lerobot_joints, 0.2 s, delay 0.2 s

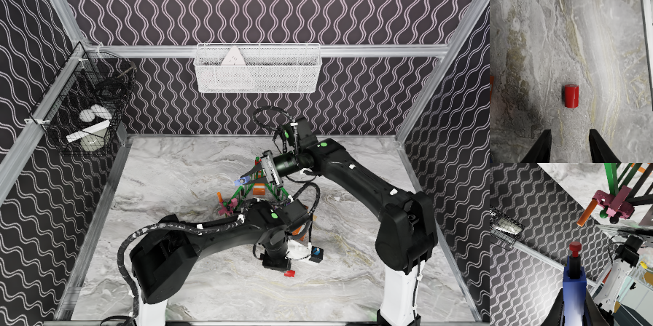R joints 30 113 101 -38 -62 97, 337 59 255, -17 92 -36, -75 -36 -56, 16. L joints -58 108 79 -50 13 44, 177 -46 77, -8 -28 -96, -97 23 1, 39. Camera -125 56 891, 63 1 -78, 0 -100 -1
{"right_j1.pos": 30.1, "right_j2.pos": 113.1, "right_j3.pos": 100.6, "right_j4.pos": -37.7, "right_j5.pos": -62.3, "right_j6.pos": 97.1, "right_grip.pos": 17, "left_j1.pos": -57.7, "left_j2.pos": 107.6, "left_j3.pos": 79.2, "left_j4.pos": -50.1, "left_j5.pos": 12.8, "left_j6.pos": 43.8, "left_grip.pos": 42}

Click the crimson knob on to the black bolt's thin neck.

{"right_j1.pos": 30.1, "right_j2.pos": 113.1, "right_j3.pos": 100.6, "right_j4.pos": -37.7, "right_j5.pos": -62.3, "right_j6.pos": 97.1, "right_grip.pos": 1, "left_j1.pos": -58.7, "left_j2.pos": 109.3, "left_j3.pos": 78.1, "left_j4.pos": -48.4, "left_j5.pos": 11.2, "left_j6.pos": 45.1, "left_grip.pos": 43}
